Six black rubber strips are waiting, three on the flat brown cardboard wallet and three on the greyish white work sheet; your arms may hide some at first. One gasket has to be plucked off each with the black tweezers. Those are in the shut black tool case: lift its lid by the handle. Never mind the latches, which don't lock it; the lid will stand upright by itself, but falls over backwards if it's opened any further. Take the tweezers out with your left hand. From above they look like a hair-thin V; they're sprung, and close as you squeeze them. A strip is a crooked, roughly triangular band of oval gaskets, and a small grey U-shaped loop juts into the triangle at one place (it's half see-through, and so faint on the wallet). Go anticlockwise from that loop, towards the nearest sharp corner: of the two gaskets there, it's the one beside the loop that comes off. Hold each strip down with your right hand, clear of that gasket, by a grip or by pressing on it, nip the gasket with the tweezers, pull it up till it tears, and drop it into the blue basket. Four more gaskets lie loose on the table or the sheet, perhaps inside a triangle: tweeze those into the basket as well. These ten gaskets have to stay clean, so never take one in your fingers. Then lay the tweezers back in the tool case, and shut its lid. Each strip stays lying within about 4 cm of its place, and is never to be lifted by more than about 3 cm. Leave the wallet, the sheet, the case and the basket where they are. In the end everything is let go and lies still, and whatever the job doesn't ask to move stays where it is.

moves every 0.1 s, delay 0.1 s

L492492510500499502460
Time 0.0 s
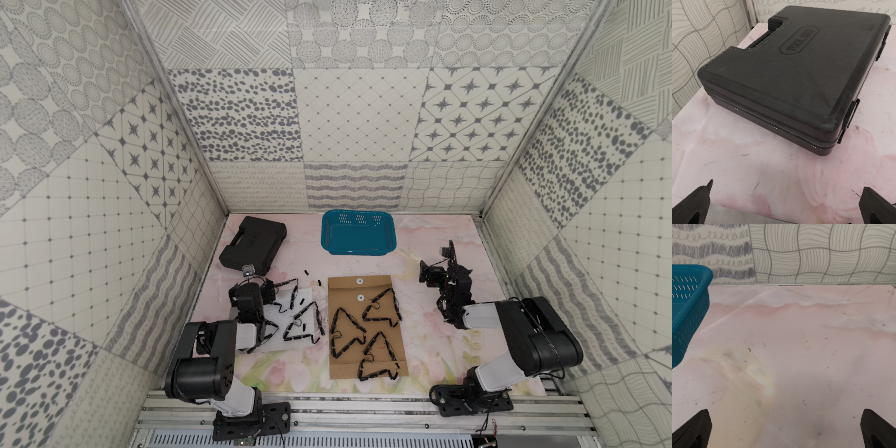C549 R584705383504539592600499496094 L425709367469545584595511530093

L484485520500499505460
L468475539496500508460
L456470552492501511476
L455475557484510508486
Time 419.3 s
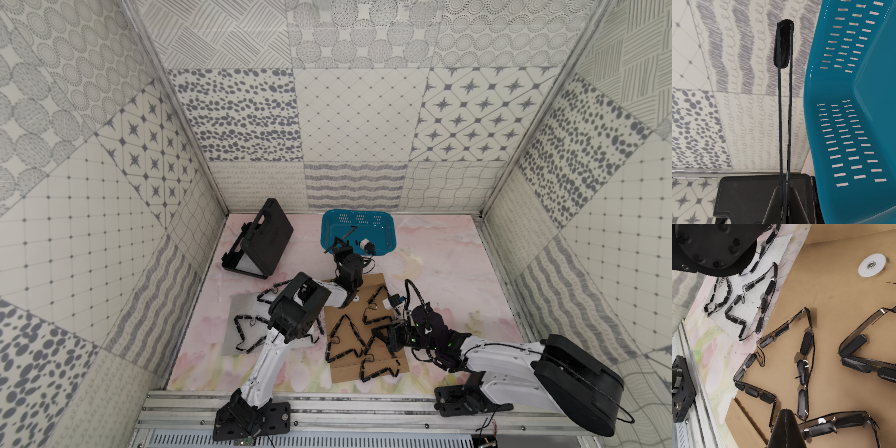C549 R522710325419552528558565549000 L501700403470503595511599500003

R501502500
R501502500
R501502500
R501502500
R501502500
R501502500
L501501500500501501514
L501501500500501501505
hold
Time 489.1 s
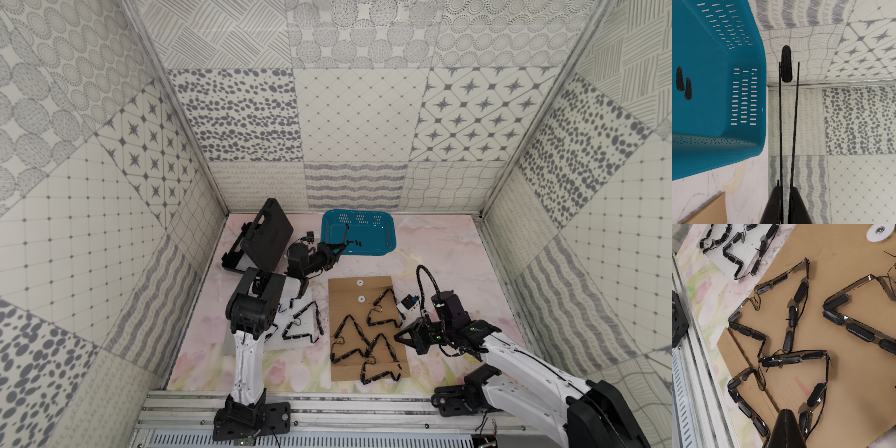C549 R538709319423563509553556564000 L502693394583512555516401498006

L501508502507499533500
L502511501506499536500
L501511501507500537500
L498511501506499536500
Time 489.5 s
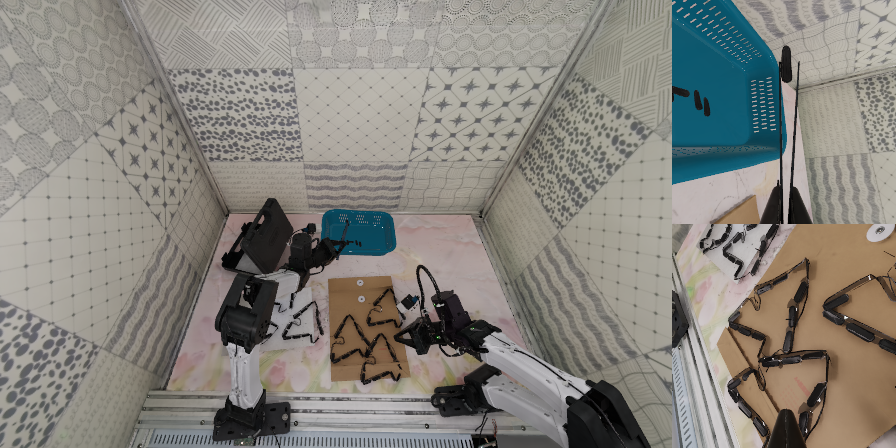C549 R538709319423563509553556564000 L503691394575531558545411489006

L497511501506499535500
L496519500503500531500
L496525500500500527500
L496522500499500518500
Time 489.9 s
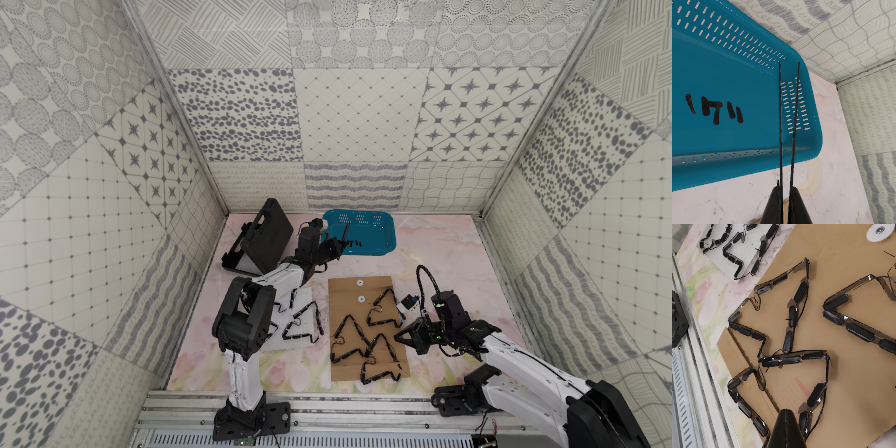C549 R538709319423563509553556564000 L503693394564548560569429484006

L497515501498500511500
L499510502499500506500
L502506503499500503500
L503504503
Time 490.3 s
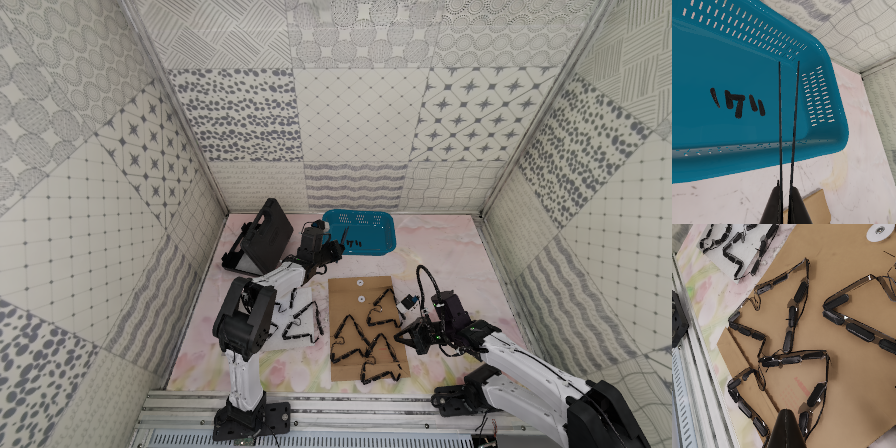C549 R538709319423563509553556564000 L502696394559553560575435484006

L503504503
L503504502
L503506501
L502509500
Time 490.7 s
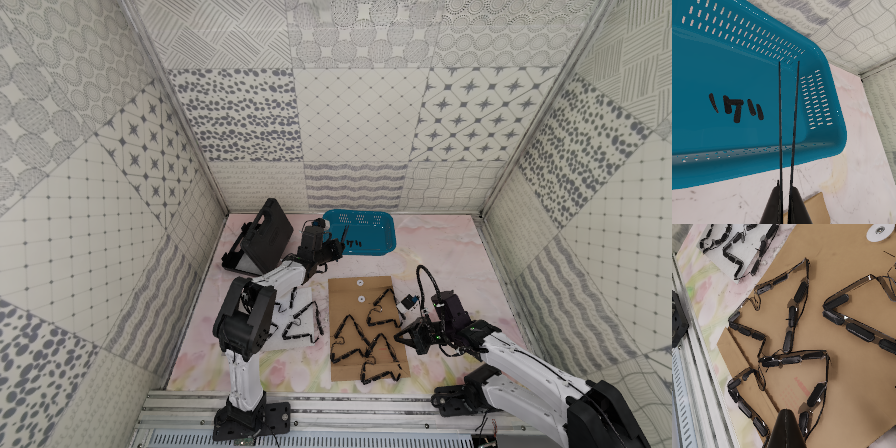C549 R538709319423563509553556564000 L503695394559553561575436483006

L501509500
L500507500
L500503500
hold
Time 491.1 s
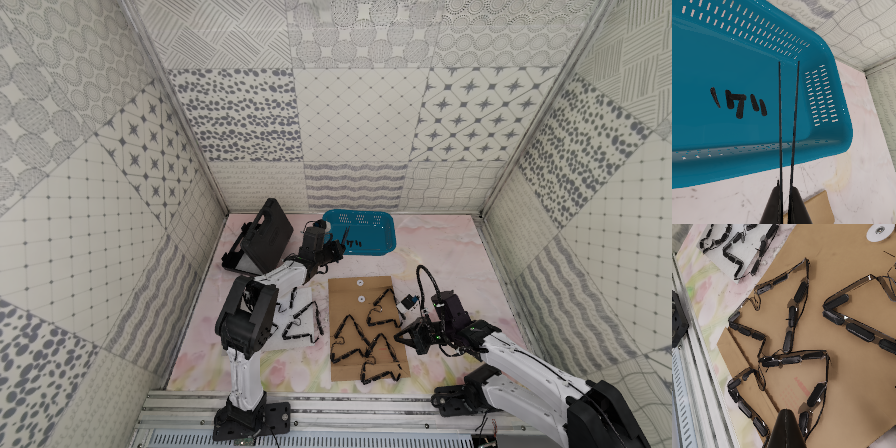C549 R538709319423563509553556564000 L503697394559555560575436485006

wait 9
R496498499501499500500 L504484490502501498500
R493496498501498501500 L508469480503502497500
R489498497500497501500 L516464458500503496500
R485499497499497501500 L521461439496503495500
R483499502 L521471426490502497500
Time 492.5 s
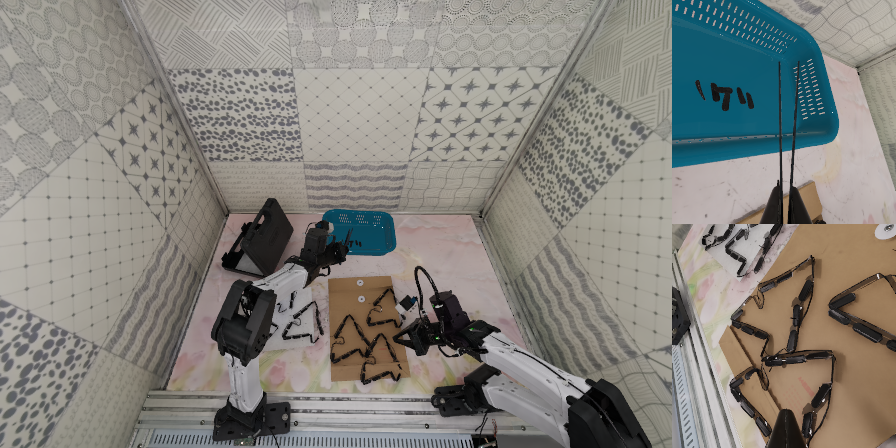C549 R536709317423563506551556566000 L508690385562553558573434481006

R483498507 L517485421484501500500
R485494515504503501500 L508502419479498505500
R485489520507505502500 L500513418476496509500
R485481526511507504500 L492519417475494514500
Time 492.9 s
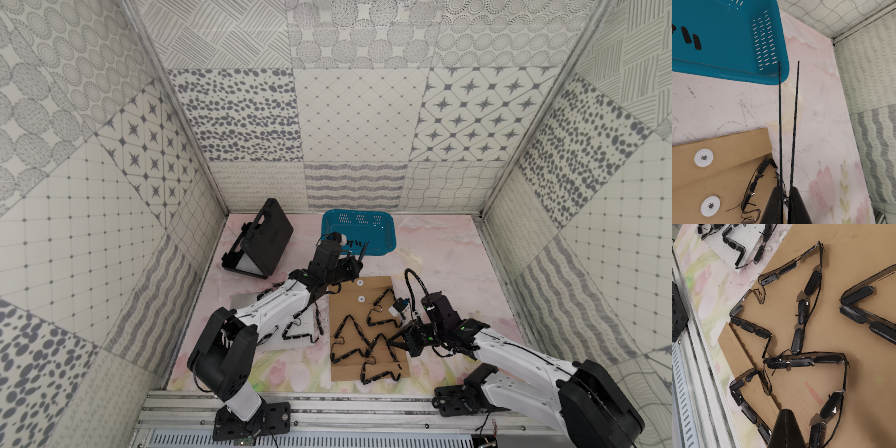C549 R533711318424565505552556564000 L517683361565559548572432486006

R487480529512508505500 L486521416474493518500
R489479530512509505500 L479523416476492524500
R490478531512509505500 L473524416478493528500
R489478527510509505500 L470524418483495531500
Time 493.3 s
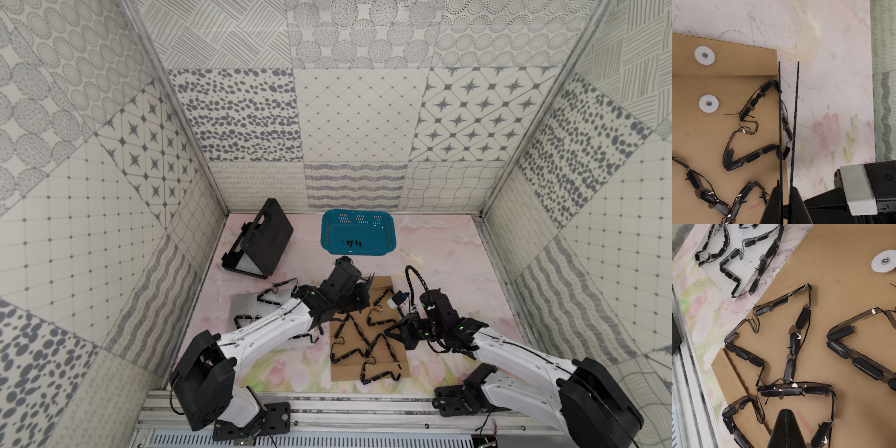C549 R531708324423562516556551566000 L518688335552579533584445498006

R487480524509508504500 L468521420488497533500
R484488513505505503500 L470522422493501533500
R481496505501502502500 L472523424496505532500
R478508492495499500500 L476527431499508527500
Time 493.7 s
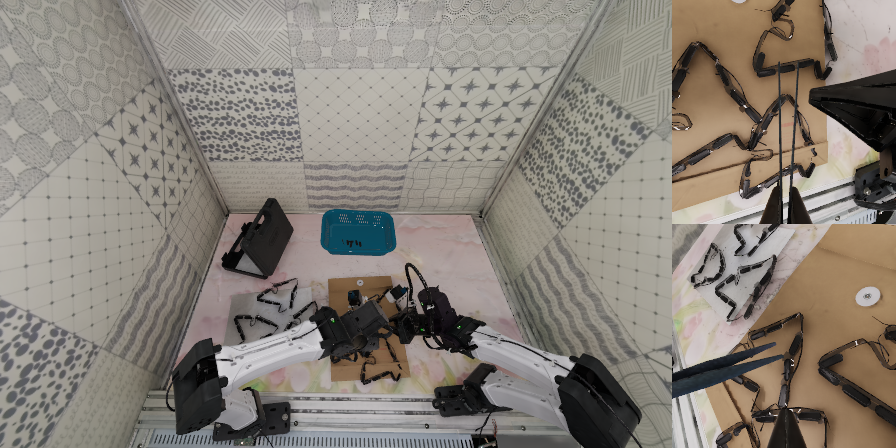C549 R528706327424561521558549565000 L518692308531592523595470493006

R476516483491496498500 L480532437501510524500
R479518480490495497500 L482532453502508519500
R483516482491496497500 L481532465502506516500
R487509489495498499500 L480530481501502514500
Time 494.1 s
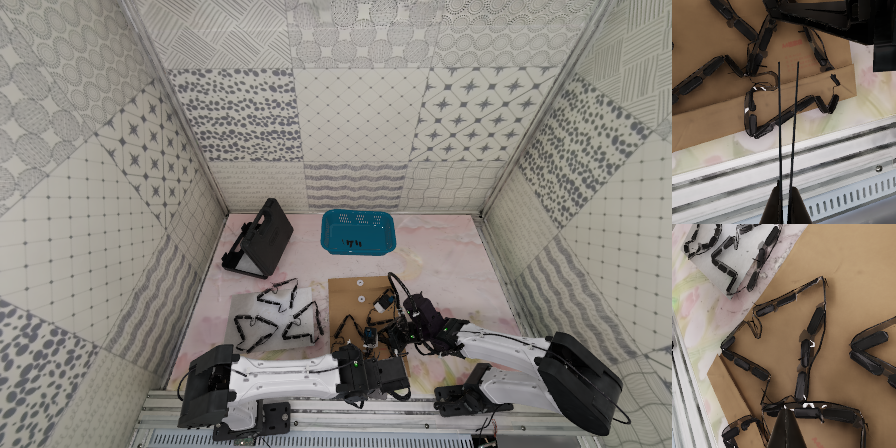C549 R523715319427568508557553563000 L519700288520596519596484478006

R489505494497499500500 L481526491501500512500
R491499500 L482518498502498510500
R493497502 L483512500502498508500
R494495503 L483508502502498507500
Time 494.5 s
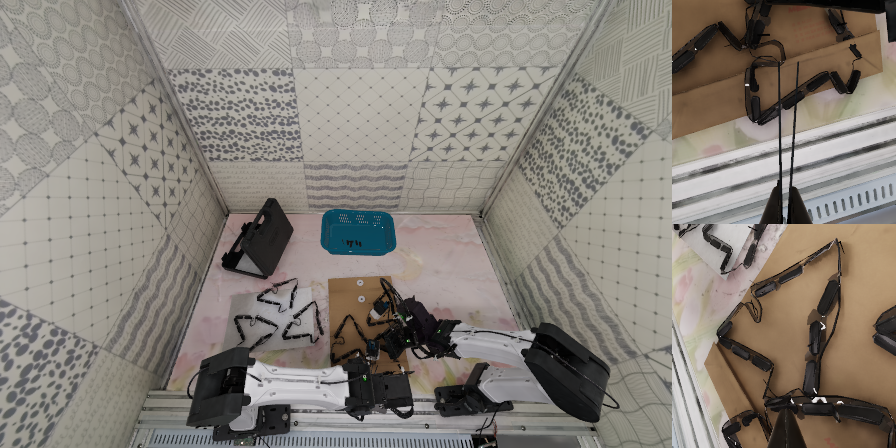C549 R522718317429570504557555561000 L518705285515597519597489476006

R494494503 L483508503502498506500
R494495503 L483508502502498506500
R494495503 L483508502502498506500
R495495503 L485505502501498506500
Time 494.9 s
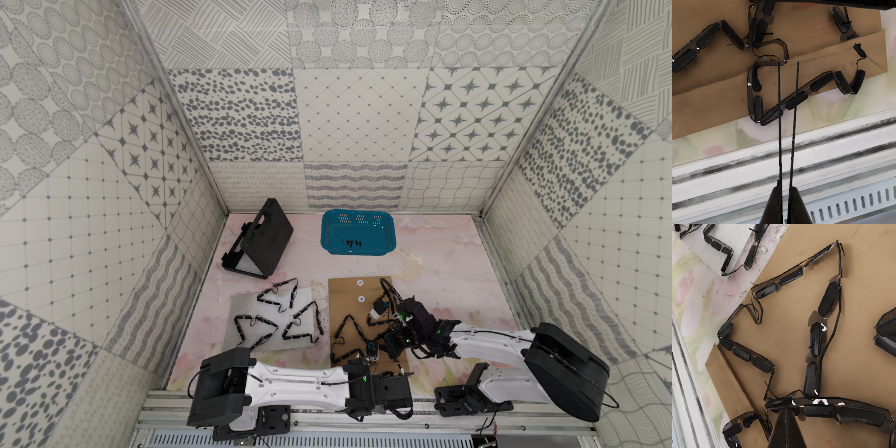C549 R521718317428569504557555561000 L517706285514597520597491477006

R496496503 L490502501501499504500
R497497502 L493500501
L495500500
L497500500
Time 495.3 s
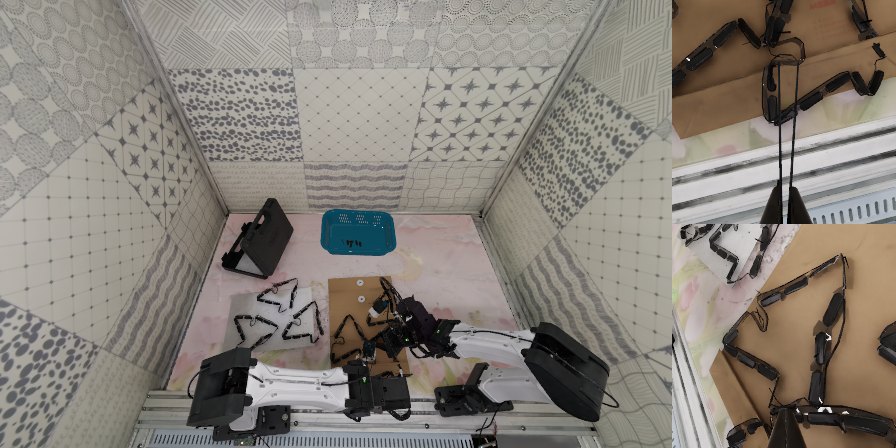C549 R520717318427568505556555562000 L515706286511597521597494478006

hold
hold
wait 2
R502508498498500497500 L499502499499500501500
R503515496496500495500 L498505498499500502500
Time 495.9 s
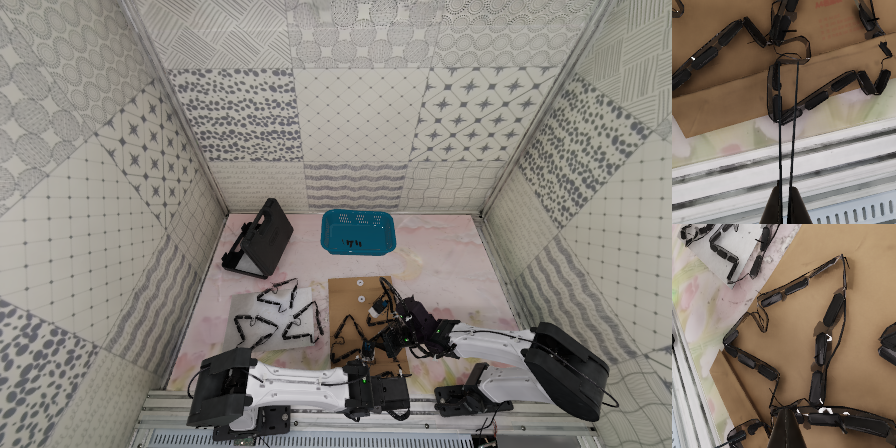C549 R520717318427569505556555561000 L514707286510597521597495478006

R505520495494500494500 L496508497499500503500
R506520494494500494500 L495510496499500505500
R505516495495500495500 L496511496499501505500
R504513496496500496500 L497510497498500505500
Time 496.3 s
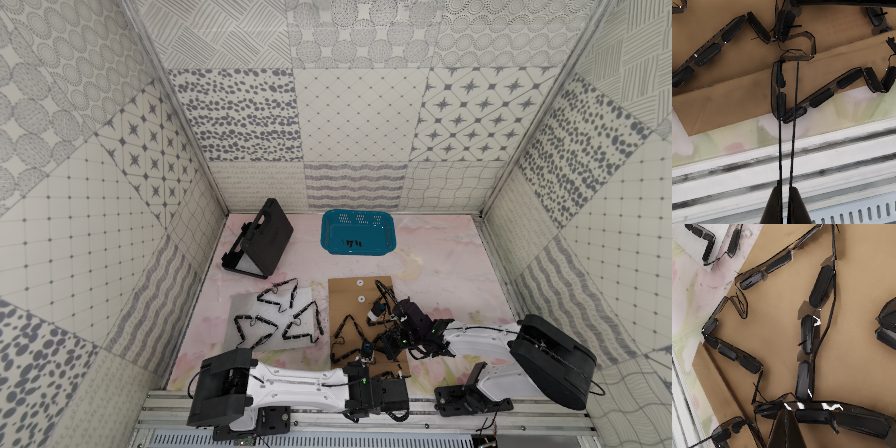C549 R521723316432574501560555558000 L513708285508598521597497478006

R503508497497500498500 L498509498499500503500
R502504498 L498507498
R501502498 L499506498
R501502498 L500504498
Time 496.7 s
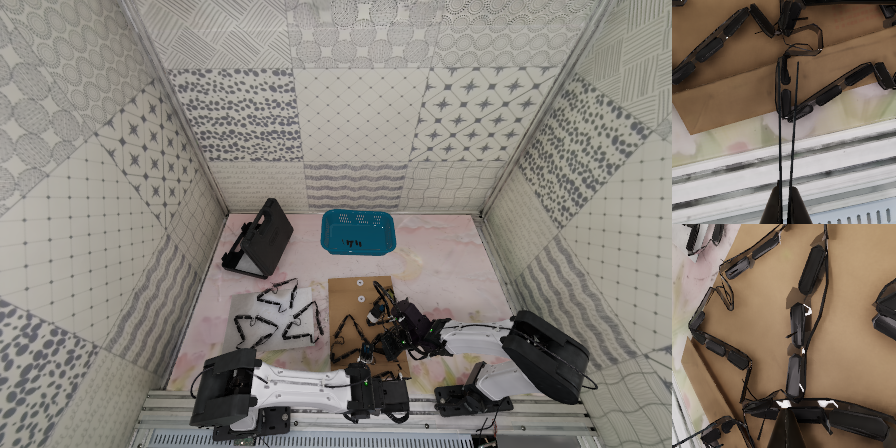C549 R522725316433575500561555557000 L512709285506598520597499478006

R502502498 L501504498
R502502498 L501504499
R502502498 L501504499
R502502498 L501503499
R502501498 L501501499
R502502497
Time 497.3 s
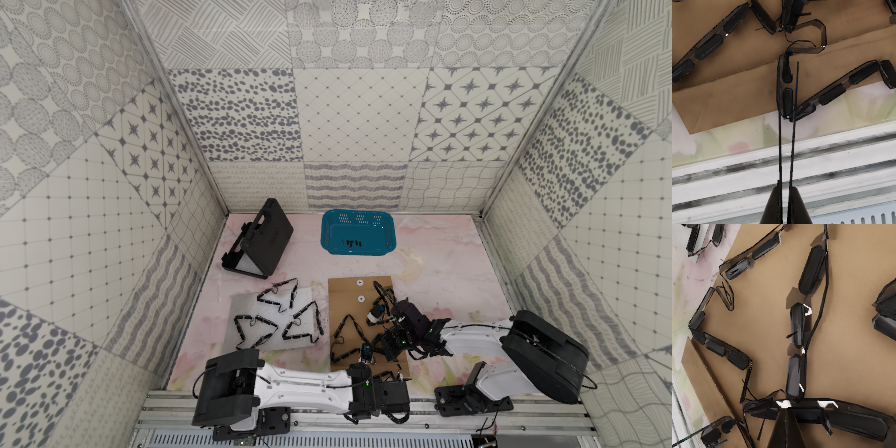C549 R522725316433575500561555557000 L512710285505598520597500478006

R502502497
R501501497
R502502498
R502502498
R502502498
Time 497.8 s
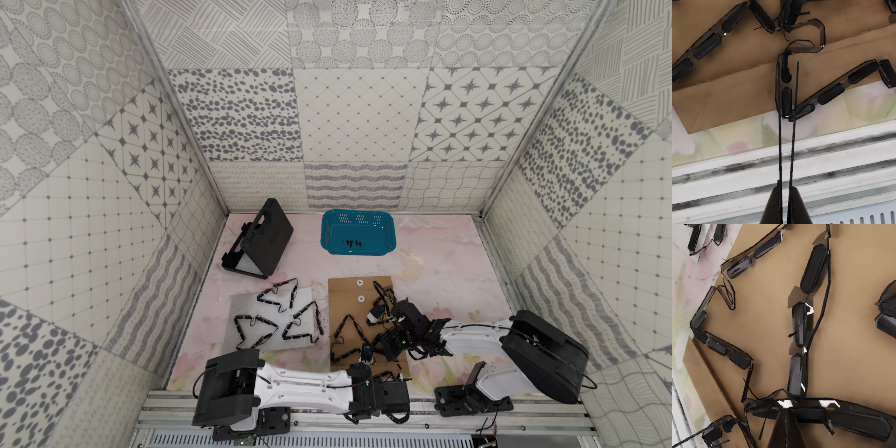C549 R522725316433574499561555557000 L512710285505598520597500478006

R502501498
R501501499
hold
R502502499500500499500 L500502501500501502500
R502504499499500498500 L499504501500503503500
R503505498 L499505502500504503500
R503506498499500497500 L499504502500504503500
R503506498 L500502501500504502500
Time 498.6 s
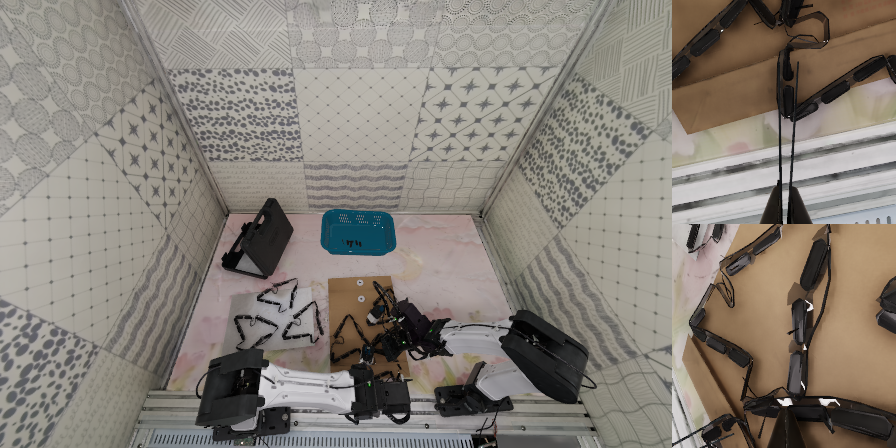C549 R522725316433574499561555557000 L512711284503598519597502476006

R503506499 L500501501500503502500
R503506499
R503506499
R503506499 L501499502
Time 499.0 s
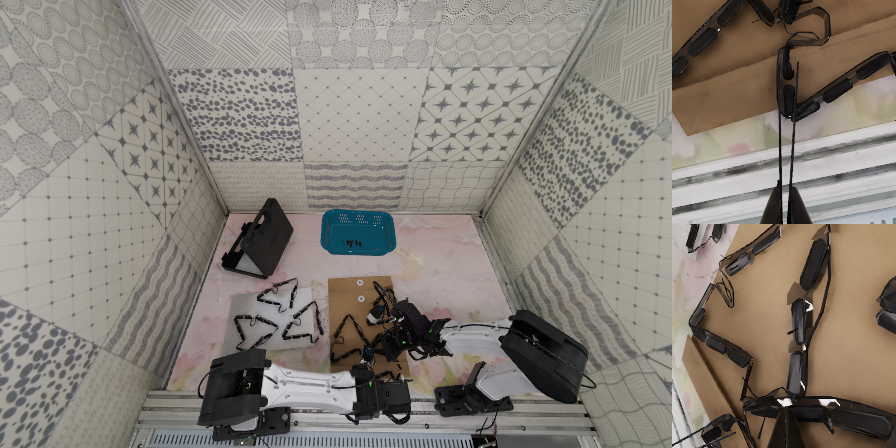C549 R522725316433574498561556557000 L512712284502598519597503475006

R503505499 L501499502
R504505499 L501499501
R504505499 L500498501
R504505499
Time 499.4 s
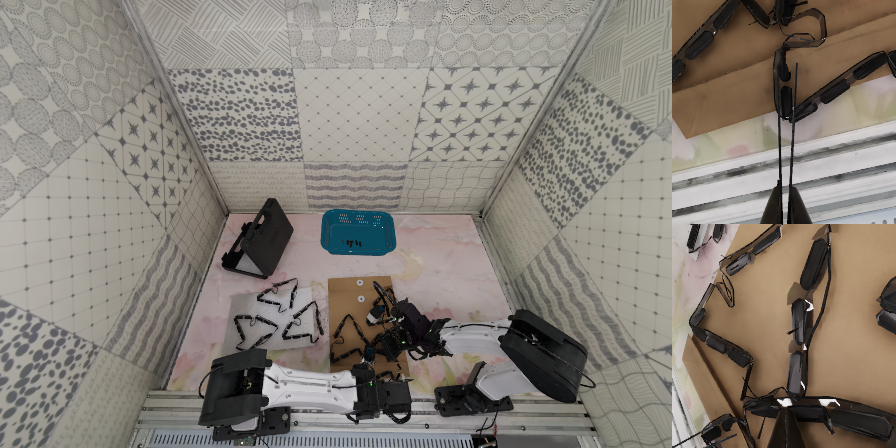C549 R522725316433574498560556557000 L512712285502598519596503473006

R504505499
R504505499
R504505499
R504505499
R504505499
R502502500500500499500 L500501502500501500500
R500499500500500500500 L499503503500503502500
L499503503500503501500
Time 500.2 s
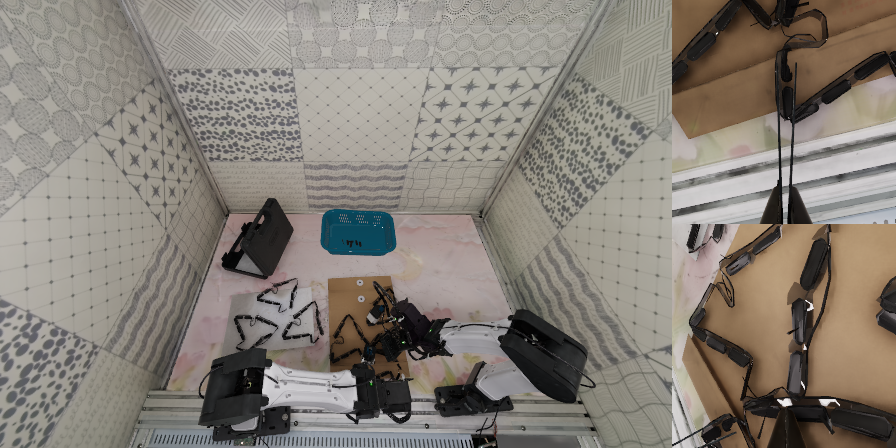C549 R522725316433574498560556557000 L512712285501598519596504473006

L500503501
L500503500
L500503500
L500503499
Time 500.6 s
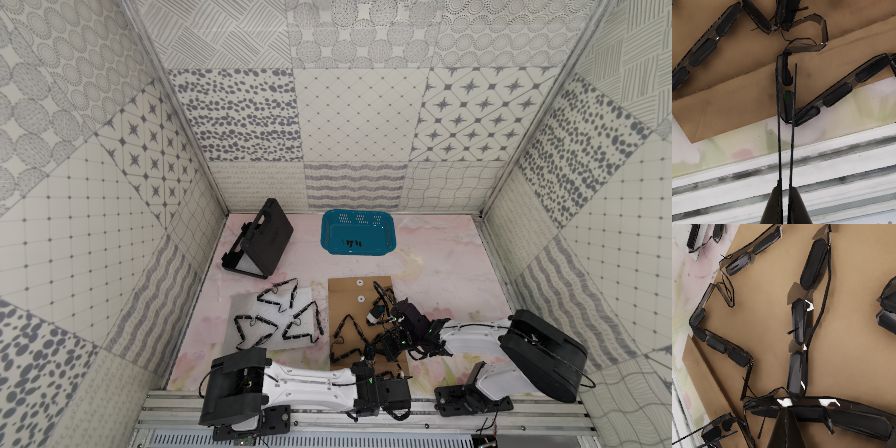C549 R522725316433574498560556557000 L512712286501598519596505471006

L500503499
L500503500
L500503500
L499503499
